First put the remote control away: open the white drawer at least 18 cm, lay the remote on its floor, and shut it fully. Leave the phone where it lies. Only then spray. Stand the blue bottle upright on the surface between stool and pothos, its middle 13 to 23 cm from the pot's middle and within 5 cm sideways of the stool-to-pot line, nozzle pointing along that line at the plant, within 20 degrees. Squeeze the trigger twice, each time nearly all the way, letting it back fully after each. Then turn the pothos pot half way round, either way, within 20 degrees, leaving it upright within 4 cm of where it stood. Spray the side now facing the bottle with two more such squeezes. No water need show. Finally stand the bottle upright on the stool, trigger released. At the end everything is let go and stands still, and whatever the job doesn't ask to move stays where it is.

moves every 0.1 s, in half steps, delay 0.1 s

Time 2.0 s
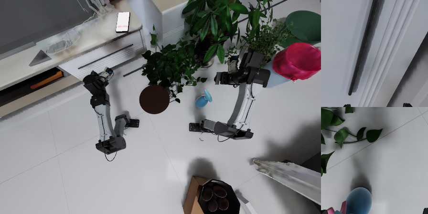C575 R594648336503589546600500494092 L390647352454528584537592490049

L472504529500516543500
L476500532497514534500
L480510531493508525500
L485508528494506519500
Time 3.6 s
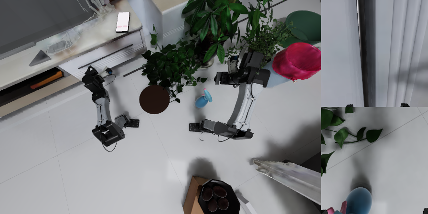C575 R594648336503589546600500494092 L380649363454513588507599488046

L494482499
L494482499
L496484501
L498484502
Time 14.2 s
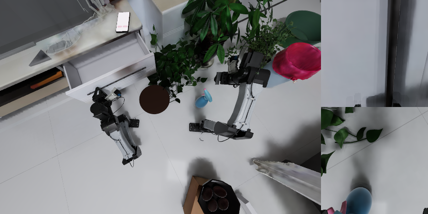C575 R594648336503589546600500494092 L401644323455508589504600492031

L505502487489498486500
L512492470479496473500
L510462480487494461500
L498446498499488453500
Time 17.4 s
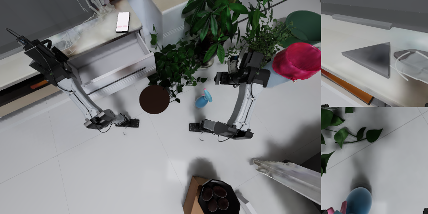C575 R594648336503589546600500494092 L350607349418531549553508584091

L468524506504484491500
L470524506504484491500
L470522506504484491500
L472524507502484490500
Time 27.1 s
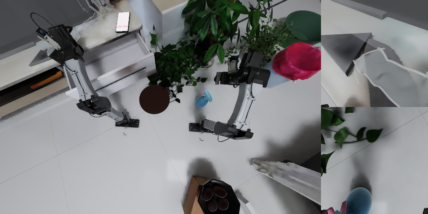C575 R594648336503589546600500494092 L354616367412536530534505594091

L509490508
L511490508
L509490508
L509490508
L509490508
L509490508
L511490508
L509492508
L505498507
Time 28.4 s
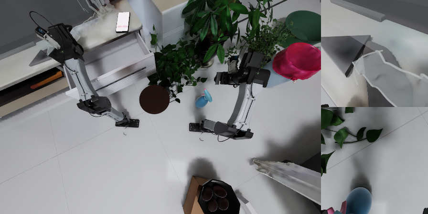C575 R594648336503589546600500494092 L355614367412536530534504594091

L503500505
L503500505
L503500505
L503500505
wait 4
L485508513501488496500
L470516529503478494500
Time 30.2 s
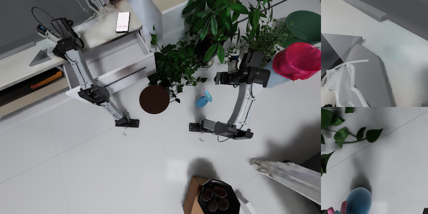C575 R594648336503589546600500494092 L348619376409537519521500598084

L486512489495498495495
L487510493497500495495
L486512499498500498490
L488512498498500498490
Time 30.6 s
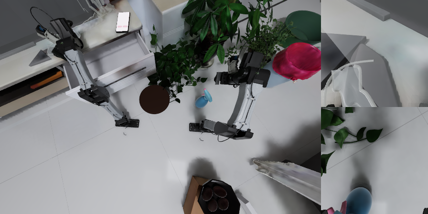C575 R594648336503589546600500494092 L347619375409538518520501598078

L488512498498500498490
L488512498498500498490
L488512498498500498490
L488512498498500498490
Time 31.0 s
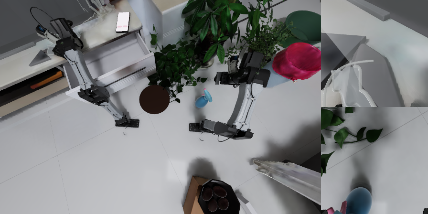C575 R594648336503589546600500494092 L347619375409538518520501598062

L488512498498500498490
L490512498496500497490
L494512499496500497490
L496512499496502497495
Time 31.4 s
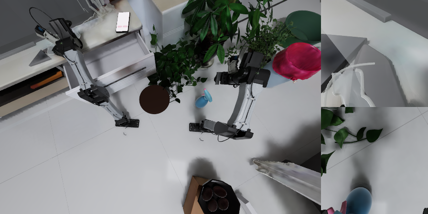C575 R594648336503589546600500494092 L346619375409537518520500598056

L496512499496502497495
L502496492496500499495
L511480486497500504505
L518464483499502506500
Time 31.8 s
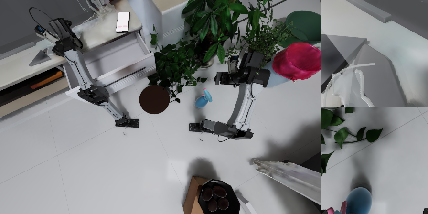C575 R594648336503589546600500494092 L346619375409537518520500598056

L523448478500500510500
L528432473502500513500
L531418465503500515500
L528422471505500515500
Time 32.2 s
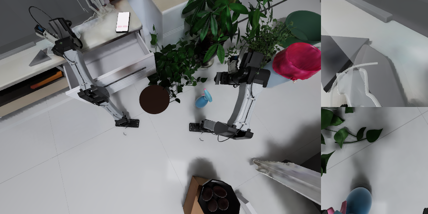C575 R594648336503589546600500494092 L347618374409537518520503598056

L522438472506498511500
L517446473506498509500
L517446473506498509500
L517450475506498509500
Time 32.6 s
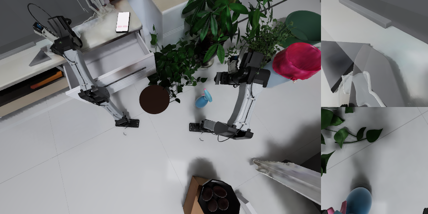C575 R594648336503589546600500494092 L348615373408535518520504598056

L517450477506498509500
L517450477507498507500
L517450477509498508500
L514454480509498508500
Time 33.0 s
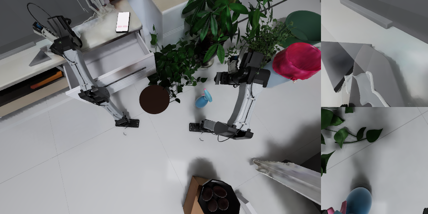C575 R594648336503589546600500494092 L349614373408535517520504598056

L513464484507500507500
L513462484507500507500
L514466482505500507500
L516466481503500507500
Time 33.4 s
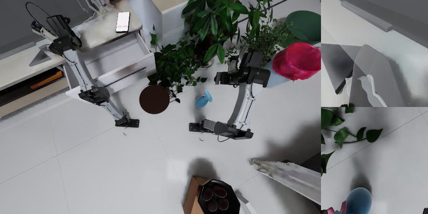C575 R594648336503589546600500494092 L348613373408534518520503598056

L516466481505498507500
L516464481505498507500
L514464478505498507500
L514464480505498505500
L514464480505500505500
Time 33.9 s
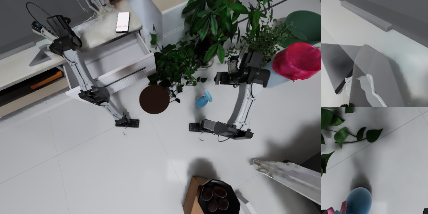C575 R594648336503589546600500494092 L348613373408534518520503598056

L514462480507500507500
L514462482507498507500
L514464480505498505500
L514464478505498505500
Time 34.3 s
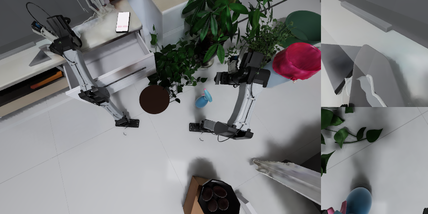C575 R594648336503589546600500494092 L348614373408534518520503598056

L514460482507498507500
L513464484507500507500
L513464484507500507500
L514466482505498505500
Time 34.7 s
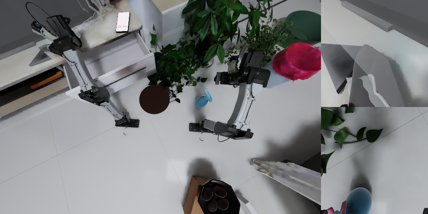C575 R594648336503589546600500494092 L348613373408534518520503598056

L514466480505498505500
L514462482507498507500
L513462484507498507500
L513464484507498507500
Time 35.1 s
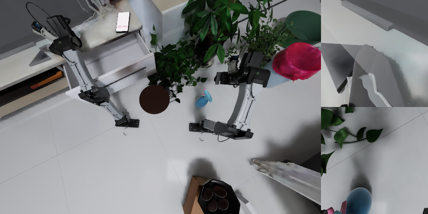C575 R594648336503589546600500494092 L349613372408534518520504598056

L500500500500500500500
hold
hold
L504498501
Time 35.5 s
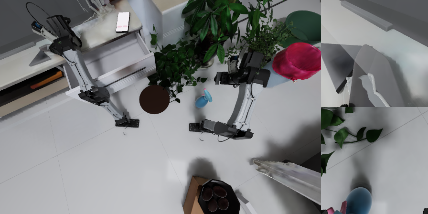C575 R594648336503589546600500494092 L349613372408534518520504598056

L504496501
L504498501
L527492485500516500500
L551486469500532498500
L575470449500546498500
L588440435506550499500
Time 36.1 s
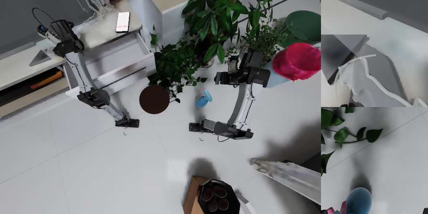C575 R594648336503589546600500494092 L351618372411538524528506596056

L590434434508554502500
L588450446504556499500
L588470456498558498500
L589480462497560495500
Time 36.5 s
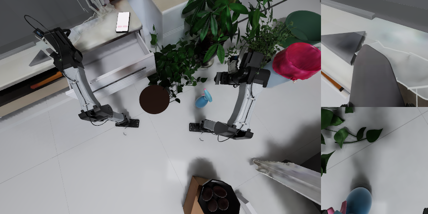C575 R594648336503589546600500494092 L364610360420537547551501586056

L588488456491558492500
L587490450490556490500
L563486467495540495500
L561486467495538493500
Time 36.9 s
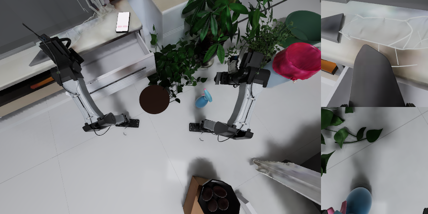C575 R594648336503589546600500494092 L376611353437547562571502570056

L565492458490538490500
L569494448486540487500
L573484447490542486500
L555504470487534485500
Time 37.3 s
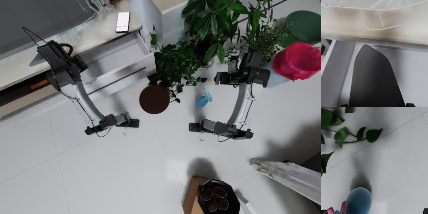C575 R594648336503589546600500494092 L384617346453562563582502558056

L536528495483526484500
L519524508488518489500
L505538517485512491500
L498548520483508491500
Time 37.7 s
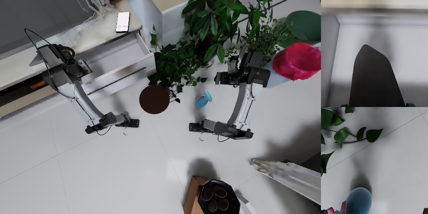C575 R594648336503589546600500494092 L388623344467573560587500548056

L497556518480506488500
L494572521476504487500
L492576519478504488500
L495560513483504491500
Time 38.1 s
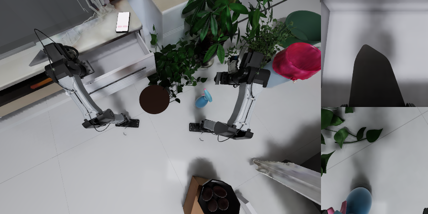C575 R594648336503589546600500494092 L387633347473582551588500547056

L495560515489504494500
L495564515491504494500
L496572509489502494500
L499568506489502494500
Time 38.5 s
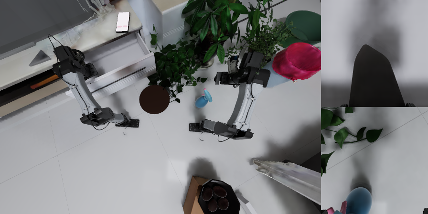C575 R594648336503589546600500494092 L386646350477587543588500547056

L502558500489502494500
L503552496489502494500
L505548493487502493500
L509556485481502490500
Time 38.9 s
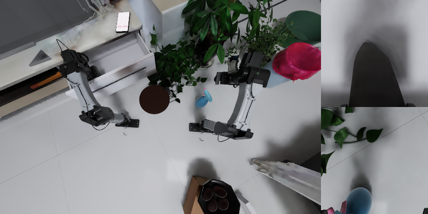C575 R594648336503589546600500494092 L386654351479589539588500547056

L511558484480502488500
L511558484480504488500
L513562484478504486500
L513562484478504486500
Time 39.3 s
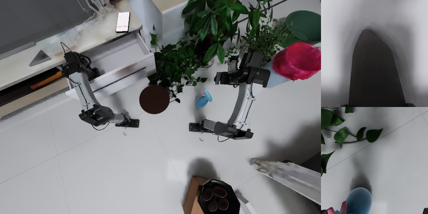C575 R594648336503589546600500494092 L386659349481592535588501547056

L511550486482502488500
L510536490486502489500
L510526492489502492520
L508522491491502492520
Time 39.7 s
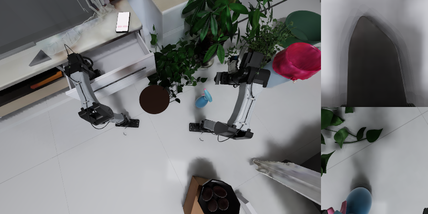C575 R594648336503589546600500494092 L387664348484594529588501547059

L507514495495502495512
L507506495
L507506495
L505506495
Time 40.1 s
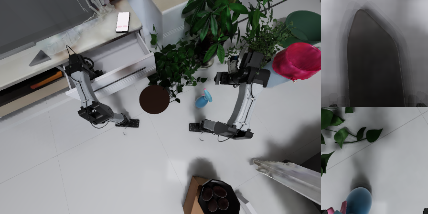C575 R594648336503589546600500494092 L387665348485595527588501547075

L505482497500502498500
L504458501504502501500
L498424508513502505500
L495398513522502510500
L498380508532502514495
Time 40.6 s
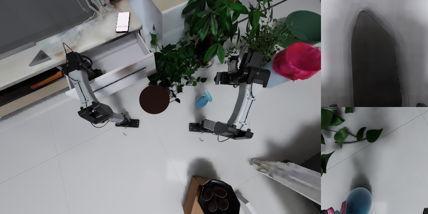C575 R594648336503589546600500494092 L387659347484595528588501547075

L502368502537502517495
L510358490543502520490
L517348475546502523490
L524352458548504524490
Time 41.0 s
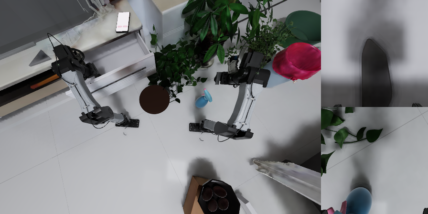C575 R594648336503589546600500494092 L386641349476586544588500547065

L531362447548504524490
L536392438543502522490
L537414436539502520490
L536438438531502516490
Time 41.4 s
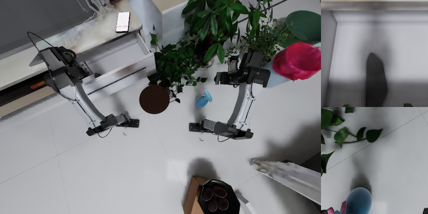C575 R594648336503589546600500494092 L390622341466569564588500547049

L524472460519502510490
L518486471513502507490
L517492473511502506490
L518492471511502506490
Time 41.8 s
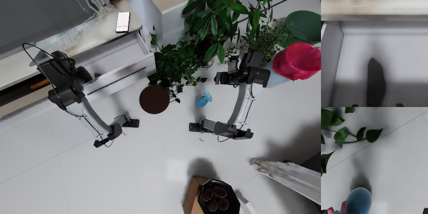C575 R594648336503589546600500494092 L394615333462558572588499547034

L518486469511502506490
L518484471511502506491
L514488478509502506495
L514490482509502506500
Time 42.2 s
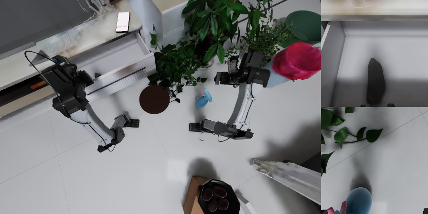C575 R594648336503589546600500494092 L397614329461553575588499547021

L511494484507502505500
L512494482507502503500
L511492484507502503500
L509492487506502503500
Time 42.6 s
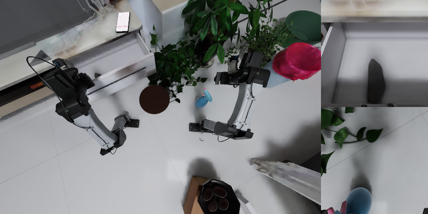C575 R594648336503589546600500494092 L398613326460550577588499547020

L507496493
L505496497
L505496497
L505496495
L505496497
L505496497
L505496497
L505496497
L505496497
L505496497
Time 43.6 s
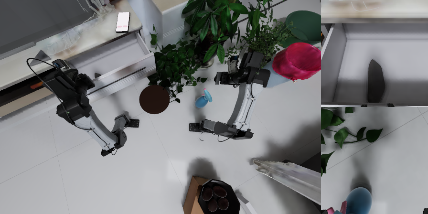C575 R594648336503589546600500494092 L398613326459548578588499547020

L505498497
hold
hold
hold
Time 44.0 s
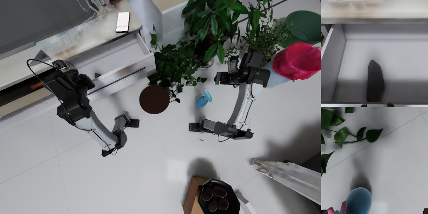C575 R594648336503589546600500494092 L399612325460548578589499547020

L509524485500502502485
L516550470500502502485
L522566459
L515542472
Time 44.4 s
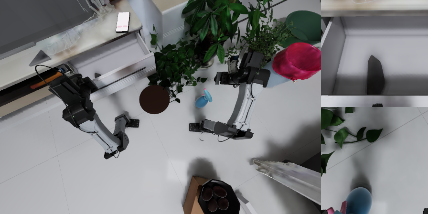C575 R594648336503589546600500494092 L400618322460548578589500546001

L506550489502500500496
L500564500
L503574496
L496562509500500500500
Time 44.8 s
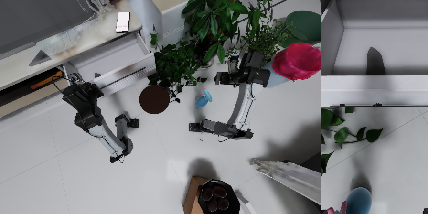C575 R594648336503589546600500494092 L402628320459546579589500546000

L487552526504500501500
L474534548
L468518561502500500500
L461506576
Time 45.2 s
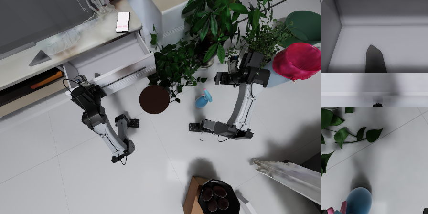C575 R594648336503589546600500494092 L399635324459543580589500546000

L454508589500500500500
L457512585
L460512582498500500500
L461510578500500500500
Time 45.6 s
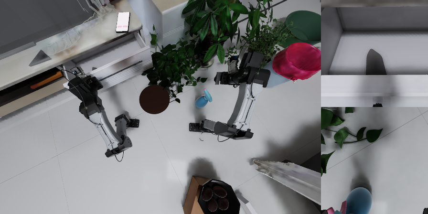C575 R594648336503589546600500494092 L392634337458540581589500546000

L461510574
L461510576500500500500
L460508580
L463508576500500500500
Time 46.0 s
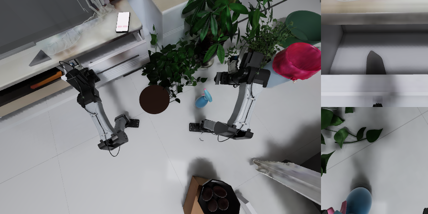C575 R594648336503589546600500494092 L386634349458538582589500546000

R485508491510488502500 L463502578
R473514483518476503500 L462496580502500500500
R470512478518476503500 L472488560
R462510474522470504495 L478488549504500503500
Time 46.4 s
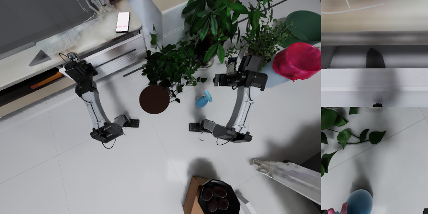C575 R592650335500587550600500499092 L380637362458539582589500546000

R458518476525464507495 L482488541
R451526470527458507495 L482474539507500503500
R445522469529454508500 L479474545507498503500
R444524463529452508500 L479476547507500503500
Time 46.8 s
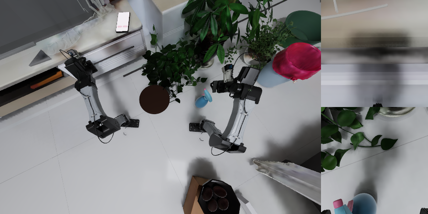C575 R587653330490579561599501514086 L376639368458540582589500546000

R447526459529454508500 L479476547507498503500
R458526455523462507495 L485476534506500503500
R468524455517470505495 L489476526506498503500
R478522457511478504500 L506472501504500503514
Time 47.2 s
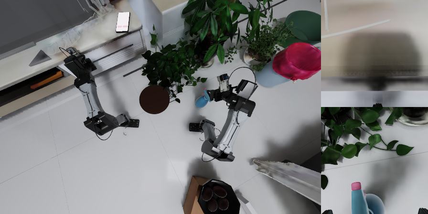C575 R582657323478570567595501530082 L375639371458539582589500546000

R484522458508482502500 L523470476502498500508
R487514471508486502500 L526470472
R491514474506486501500 L535464456504500501504
R491514474506488501500 L536468448502500500507
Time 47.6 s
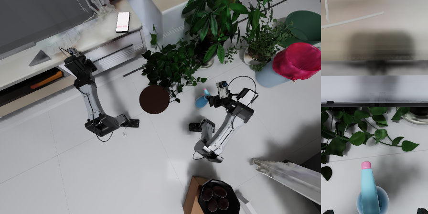C575 R582660316475569568594500534081 L377638368458540582589500545008

R492514476506490501500 L536482448
R490506486506490499500 L526492468
R489502494506490501500 L521502474496498497507
R488502498504492503500 L519508475494496497507
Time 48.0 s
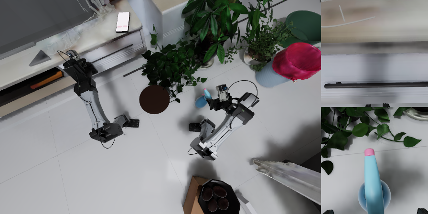C575 R582662312474569568593500536081 L382634361459539583590500545014

R490502498504494503500 L517504475496496497500
R490502498503496505500 L515498476
R490502498503496505500 L512500478499496496500
R490502498501498504500 L514506482497498495500
